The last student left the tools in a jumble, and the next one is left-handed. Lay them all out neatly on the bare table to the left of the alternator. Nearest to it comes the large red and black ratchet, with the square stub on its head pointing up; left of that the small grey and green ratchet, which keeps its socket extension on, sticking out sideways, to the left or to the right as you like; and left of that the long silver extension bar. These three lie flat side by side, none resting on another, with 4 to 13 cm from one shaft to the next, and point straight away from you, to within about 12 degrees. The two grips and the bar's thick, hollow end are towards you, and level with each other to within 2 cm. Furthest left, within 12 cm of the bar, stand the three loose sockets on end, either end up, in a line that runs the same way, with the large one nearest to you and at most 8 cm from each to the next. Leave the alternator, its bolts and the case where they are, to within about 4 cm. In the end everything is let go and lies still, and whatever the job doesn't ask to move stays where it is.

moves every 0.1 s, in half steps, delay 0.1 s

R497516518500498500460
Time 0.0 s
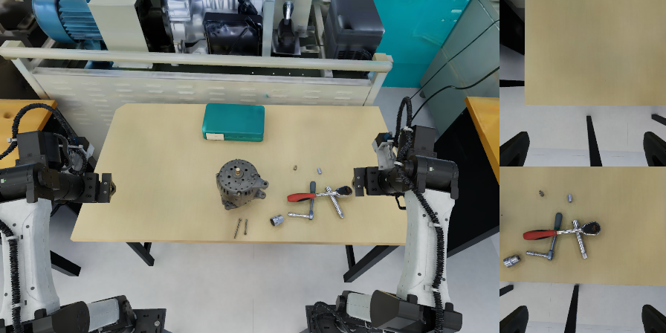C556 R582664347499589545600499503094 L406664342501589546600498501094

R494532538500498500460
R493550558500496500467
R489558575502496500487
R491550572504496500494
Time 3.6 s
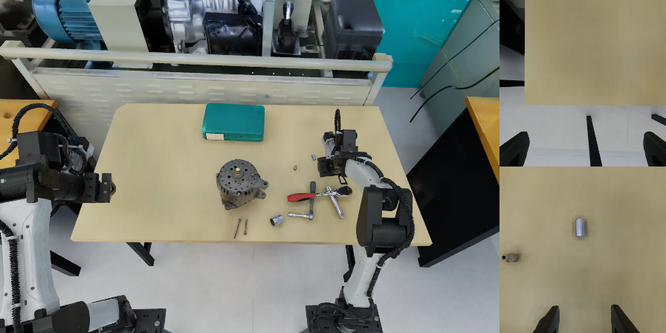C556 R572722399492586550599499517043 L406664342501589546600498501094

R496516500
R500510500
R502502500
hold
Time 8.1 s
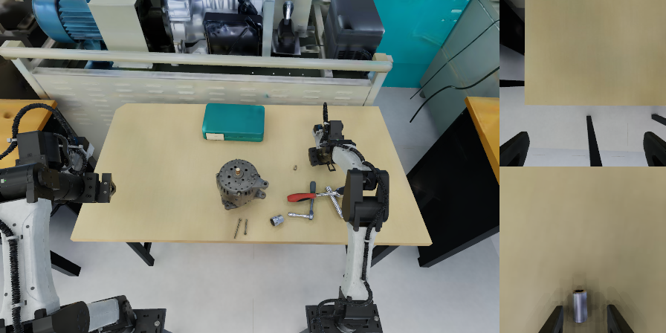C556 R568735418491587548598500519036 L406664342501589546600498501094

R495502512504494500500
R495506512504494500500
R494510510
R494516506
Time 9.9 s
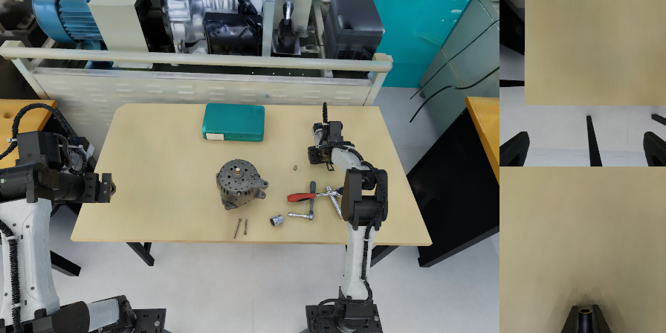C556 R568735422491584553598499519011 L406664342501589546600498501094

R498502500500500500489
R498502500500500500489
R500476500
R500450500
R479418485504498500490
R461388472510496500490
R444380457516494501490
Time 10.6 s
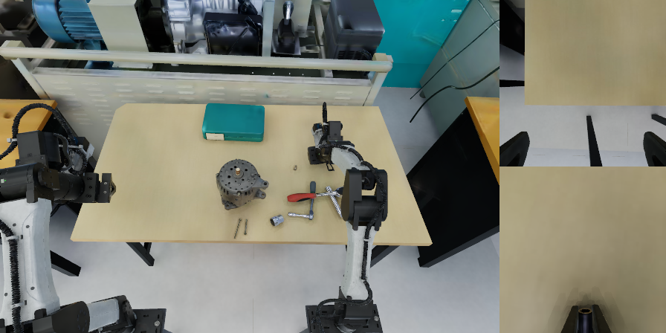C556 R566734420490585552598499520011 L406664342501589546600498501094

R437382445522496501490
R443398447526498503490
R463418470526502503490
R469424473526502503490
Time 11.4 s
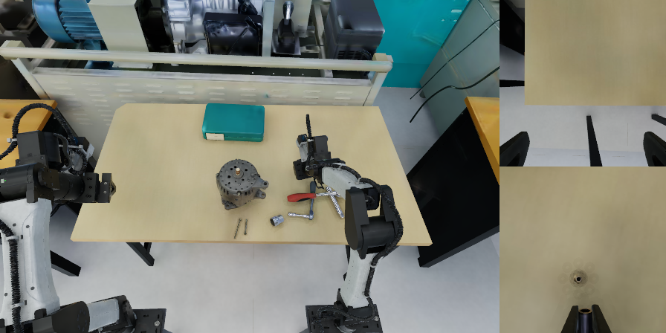C556 R548723398485580558596498528011 L406664342501589546600498501094

R470416467532504506490
R467422447528502507490
R472424463526502507490
R474420465528504507490
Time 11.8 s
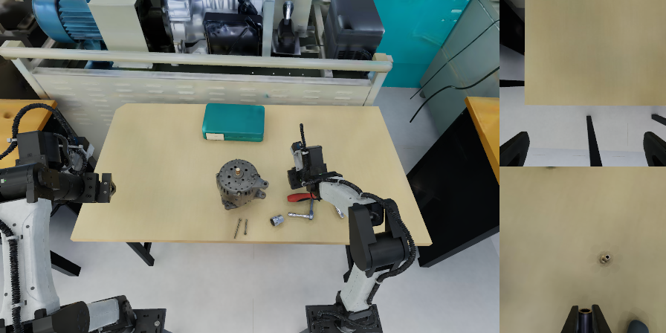C556 R542719389482576563595497531011 L406664342501589546600498501094

R478422459526504507490
R473426443524504507490
R480428459524504509490
R482426461524506509490
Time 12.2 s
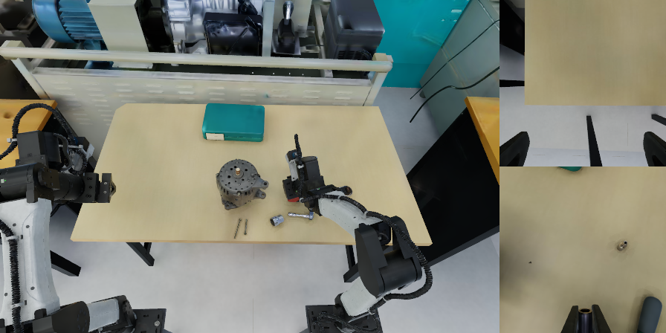C556 R537715378480572567594496533011 L406664342501589546600498501094

R482428455522506507490
R475426441520504507490
R482430455520504507490
R484438453518506507490
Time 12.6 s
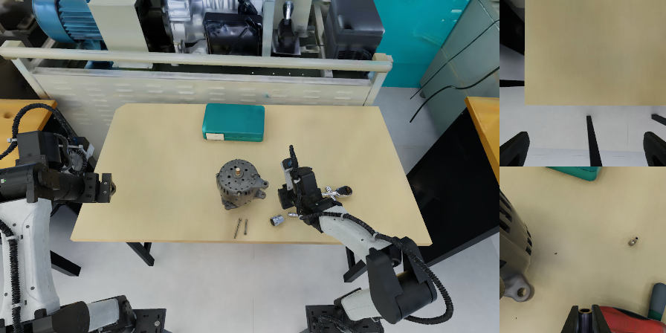C556 R531708370477566571594496535011 L406664342501589546600498501094

R479448447518506505490
R469450435518502505490
R480450451518504505490
R474460467524504509490
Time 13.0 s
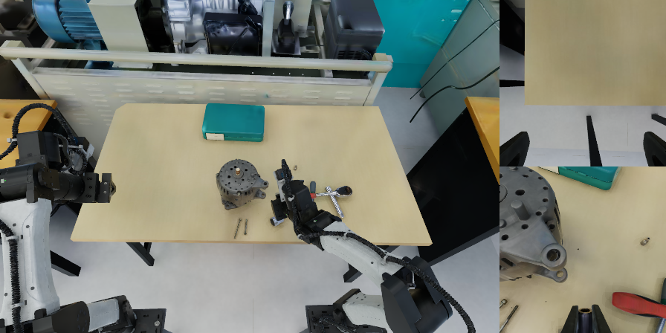C556 R525705359473562574592494538011 L406664342501589546600498501094

R461476474528504509490
R441484473535500512490
R454468492533502514490
R456470502535504518490
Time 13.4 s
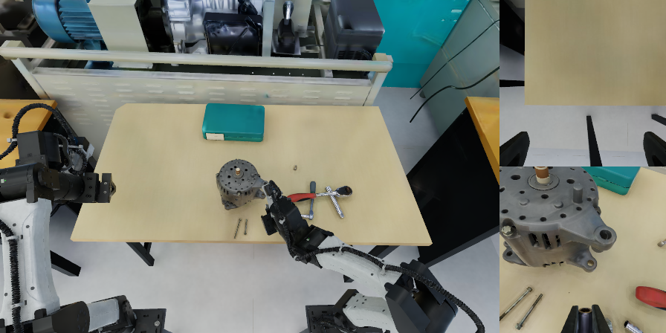C556 R516708351469556577589490544011 L406664342501589546600498501094

R450478500537502522490
R437492489537498524490
R448482494533500522490
R448470500533502526490
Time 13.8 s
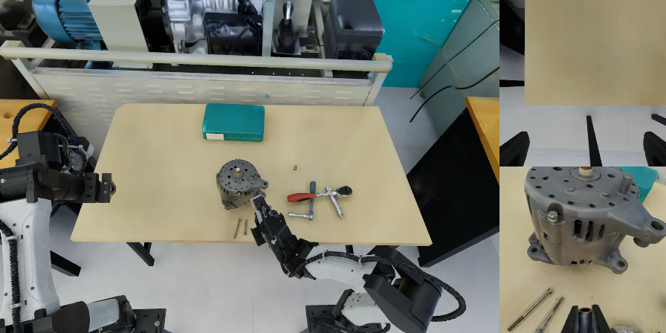C556 R508716347463548580588488547011 L406664342501589546600498501094

R442466499533500528490
R433482489529496527490
R448480492525498523490
R444474503519500521490
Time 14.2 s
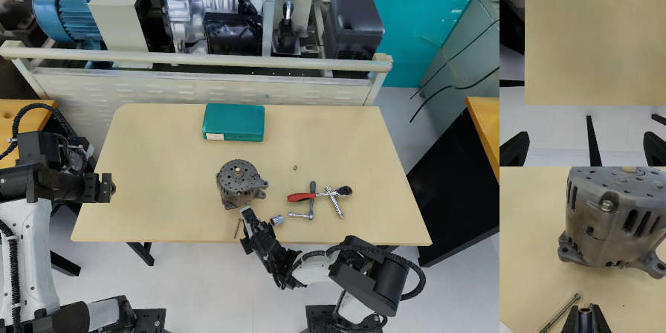C556 R499720344458539582586489550011 L406664342501589546600498501094

R436476511513500517490
R421486514509498514490
R427476517507500516490
R427476521503500512490
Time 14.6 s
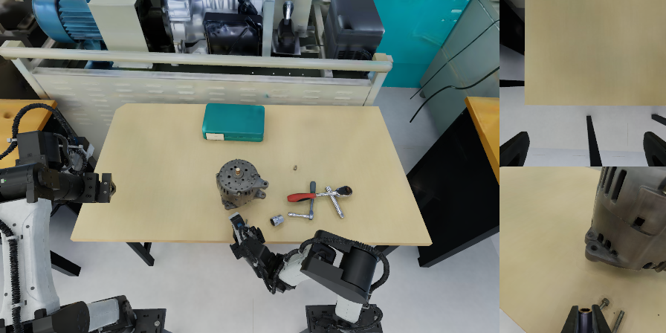C556 R489725343454537580584489554011 L406664342501589546600498501094

R423482528496500508490
R411496530490500504490
R431506521488498499490
R435518517480498493490
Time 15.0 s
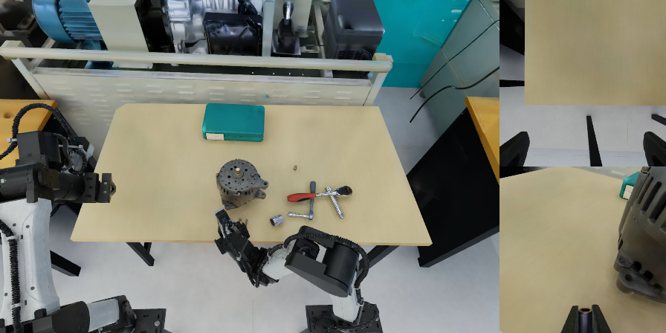C556 R477724348452537580584492554011 L406664342501589546600498501094

R431522519473496487490
R415522524469496485490
R417522526461496480490
R429524527453498474490
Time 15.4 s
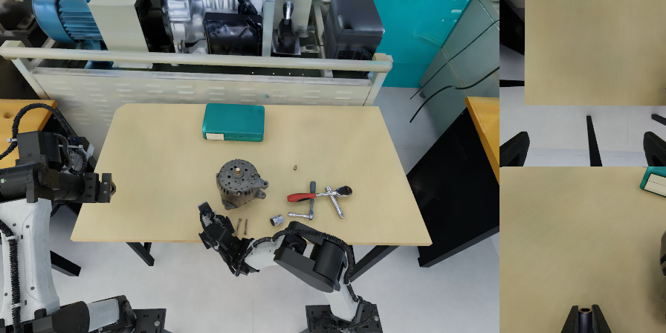C556 R466726351453546575583494556011 L406664342501589546600498501094

R453518520449502470490
R479514515448504468490
R508514508450508468490
R522514501453508470490
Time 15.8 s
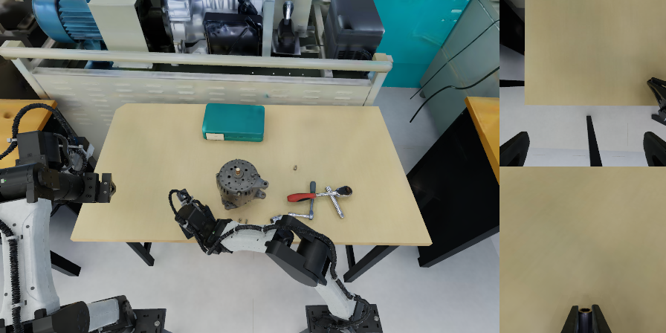C556 R453725355456564564581498558011 L406664342501589546600498501094

R530512495459508472490
R532508493463508476490
R532512495469508479490
R530518497473508483490
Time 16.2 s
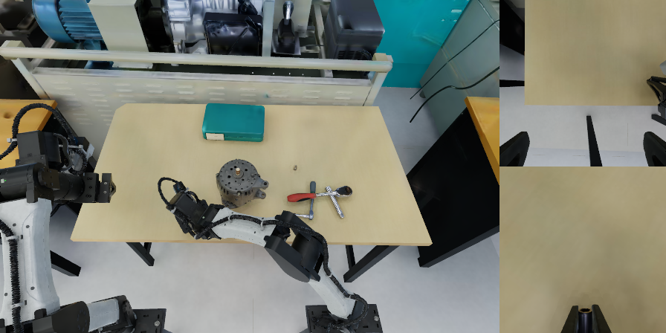C556 R454726355466579551583499556011 L406664342501589546600498501094

R526526499481508489490
R520528501486506493490
R514518503492506496490
R512514505494506498490
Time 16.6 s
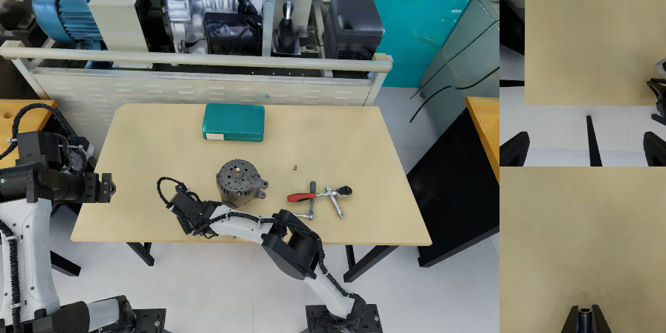C556 R456730354471583547583498555011 L406664342501589546600498501094

R510514508496506498490
R510518508496504498490
R510522508
R510522508
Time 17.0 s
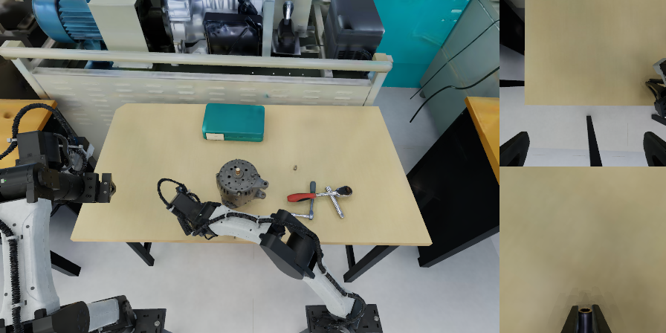C556 R456733354472584546584498555011 L406664342501589546600498501094

R508516510
R506508510
R505502512
R505500512
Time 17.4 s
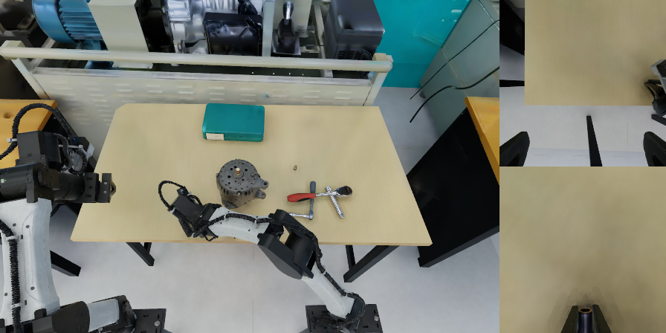C556 R456735353472585546584498555011 L406664342501589546600498501094

R504500510
R506500510
R504500510
R504500508
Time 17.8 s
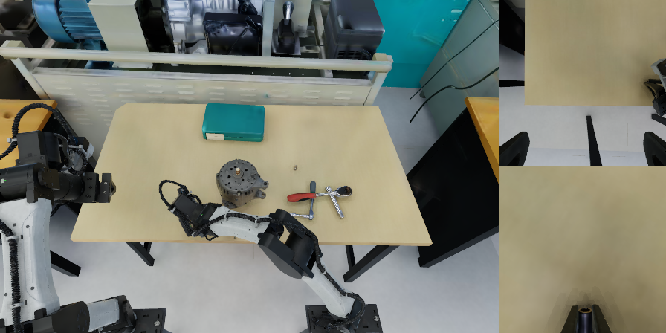C556 R457735354472585546584498554011 L406664342501589546600498501094

hold
hold
hold
hold
R498498498500500500516 L500514506496498498460
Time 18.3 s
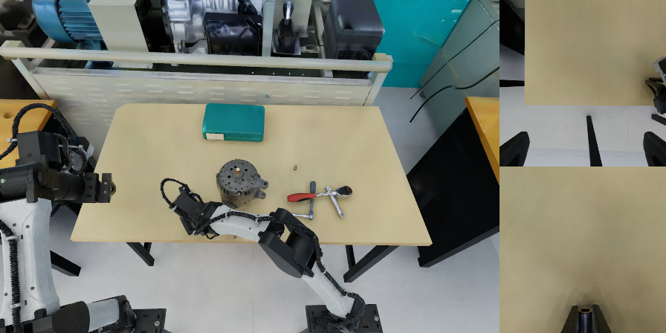C556 R457735355472585546585499553011 L406664342501589546600498501094

R498500498500500500516 L501530512492494496460
R504472492500500500513 L509548520486490493469
R507444484 L517560527482486491487
R509436482512496501500 L530566535480482491494
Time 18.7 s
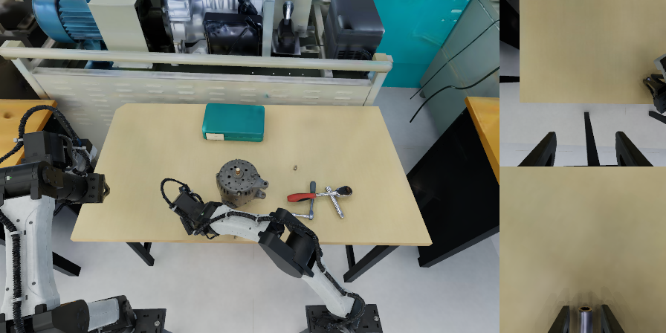C556 R457735355473585545585499553026 L407669343504592540600495502043

R509426482524492505500 L536570536480478491500
R507432488540490508500 L532576537480474493500
R496436498555488513500 L524580537480472493500
R486438509549490514500 L509556528486476497500
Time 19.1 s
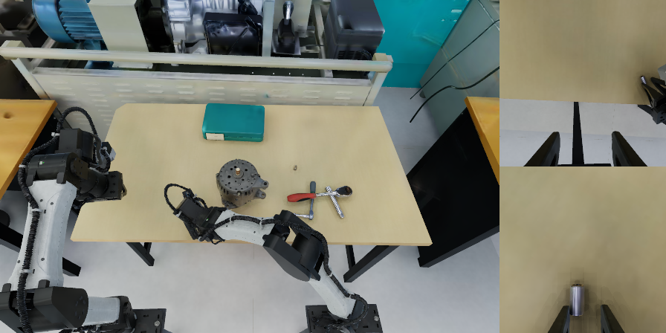C556 R462735351472581551583494555026 L414681348506596528599490510043

R491436514553492516500 L495558530486480497500
R503438512557492515500 L487564531486480497500
R504438508549494512500 L489556523488486497500
R518436501553498512500 L485568523484486495500
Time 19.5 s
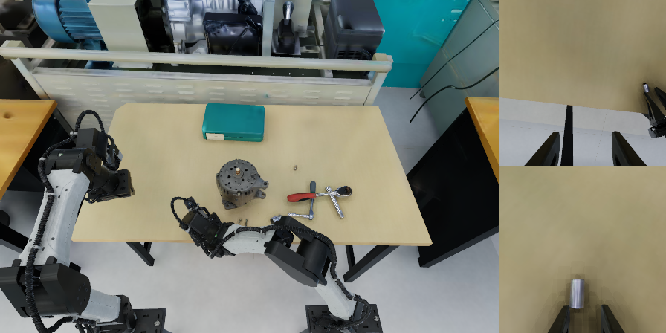C556 R463735351466568565581487557026 L414690352507598521598489518043

R530432497557500511500 L481570525486484493500
R530434497547500510500 L483556521488486493500
R538424496547504510500 L493562518486484491500
R550416494549508512500 L505560520485484489500
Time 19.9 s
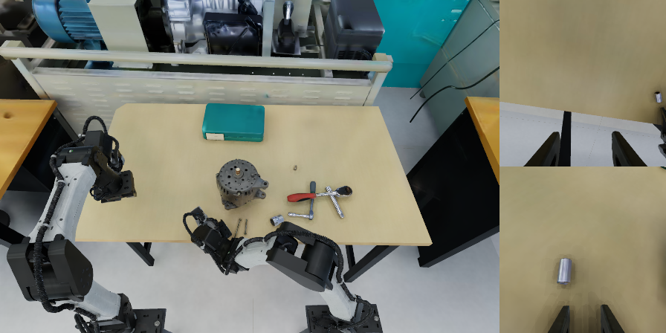C556 R469734349463555575581479555026 L412699355507599515597489524043

R552412492547508514500 L509558518485484489500
R554400491547510516516 L523556513484484491500
R554390493545514520516 L537546510486484491500
R566386491545516520508 L547542510486484493500
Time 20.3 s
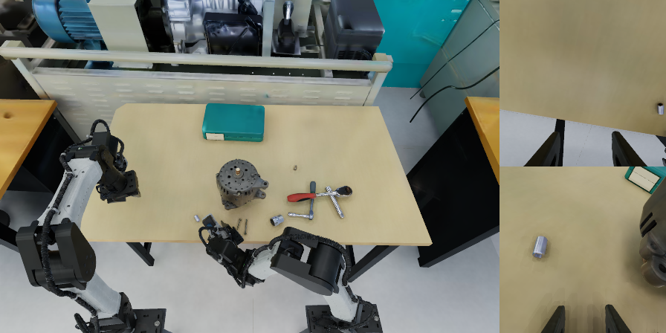C556 R480731346465542584582470549041 L413706359509599510594488531043

R546394496537514520500 L544534506488488493500
R550396498533516520500 L546530502488486495500
R556394497531518519500 L550526502488486497500
R572394493529520519500 L558526501488486499500
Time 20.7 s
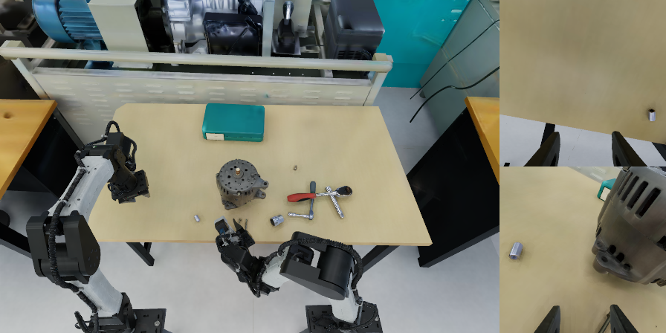C556 R489723344469529590586468540041 L420710360511599507593487535043

R556406495525518517500 L546524500488488499500
R546402508517520515500 L544518498490486500500
R543398518511522514500 L544514498490484502500
R551392524507524514500 L554516499490486504500
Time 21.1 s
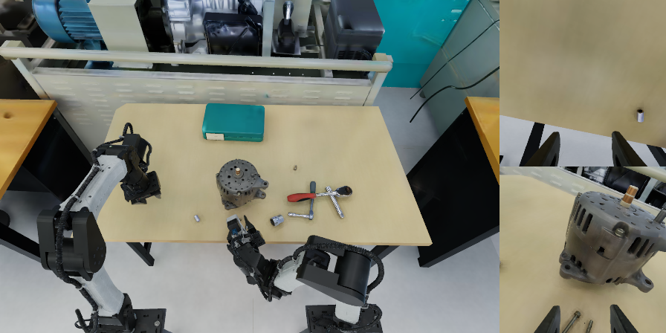C556 R496712344473520594591472532041 L428713360511599503591488539043

R545418520502520508500 L544514500492488504500
R541428528494520504500 L540510500494486506500
R536428534488518503500 L538508500494486508500
R538410542486520507500 L546508498494486508500
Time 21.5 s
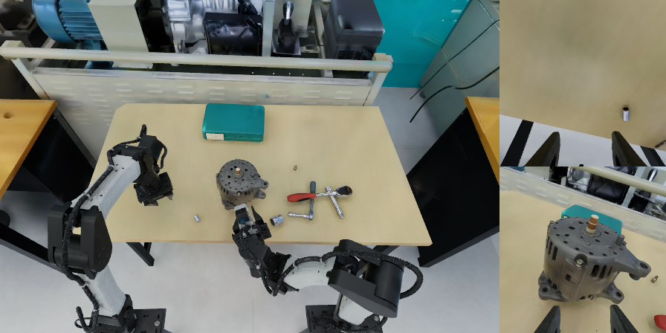C556 R501701348481520596594476524041 L436715359511599502590490542043

R531424531488514507500 L538510498494488508500
R535438526484512505500 L536510496494486510500
R543448526480510501500 L536508496496486510500
R550434534480512505500 L544508494496486510500
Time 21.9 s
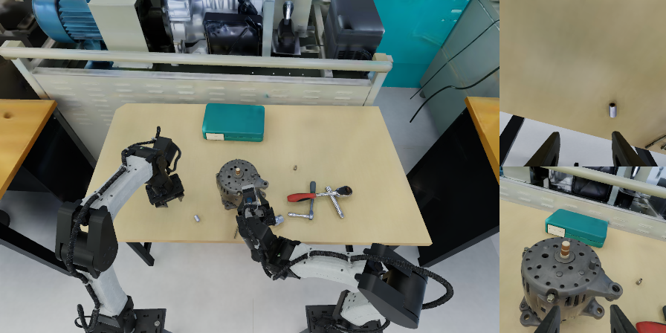C556 R507691355489526596597481516041 L444716359509600500589492545043

R541434524484510507500 L534508494496488510500
R543444528486510509500 L534510494498488510500
R550458536486510507500 L536512492499486512500
R560456549486512509500 L544514490499488512500
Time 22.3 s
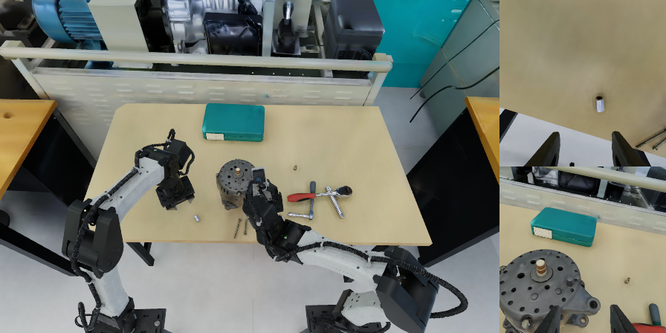C556 R513685362495533594598486510041 L451717357507600500587494548043

R544456536490508510500 L534514492497488512500
R536466540494506510500 L524524495498488510500
R534480548496506508500 L516532497500488510500
R541486566496510508500 L518542493500490510500
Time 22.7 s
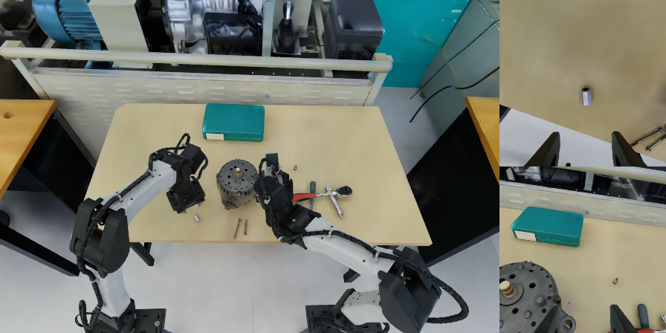C556 R522683370500537593599490504041 L457719356506600501586494551043

R529486553498508508500 L511544487496492510500
R523488553502504508500 L501536488494494510500
R523490557504504510500 L494524494494494510500
R531492573508508510500 L490516494496494510500
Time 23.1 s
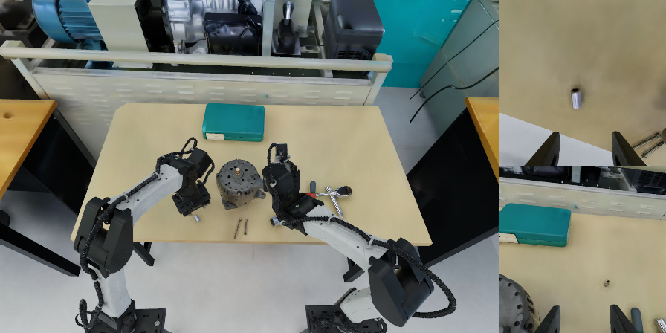C556 R528688379506542591600491498041 L460722355506600501585494552043

R521480559510504510500 L490516492494496510500
R517480557512504509500 L490516492494496510500
R519480561515504511500 L490516492494498510500
R529490571514506509500 L492512492496498508500
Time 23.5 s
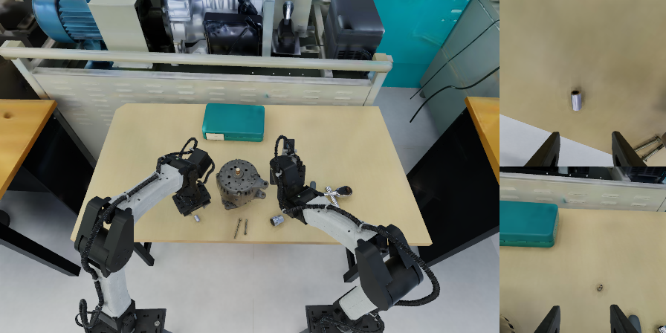C556 R534693388510543590599493492041 L460723355504600501585496553043

R523486557512506507500 L494506490496500506500
R518492551510506508500 L494500492
R516496549508508510500 L496500492
R525510555505510512500 L496500492
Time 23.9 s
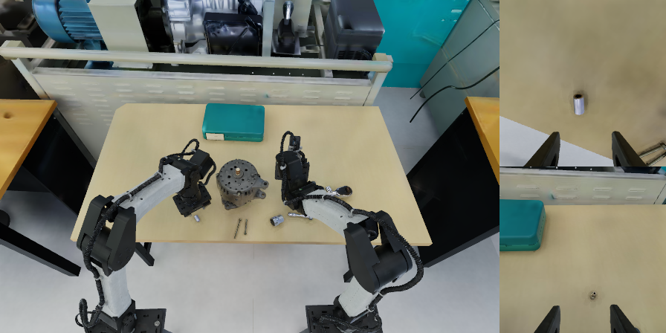C556 R539701394514545588599494487041 L459724355502600501585498553043

R522506545505510512500 L496500492
R514514533501512512500 L498500494
R507522524497516514500
R507532522493518514500
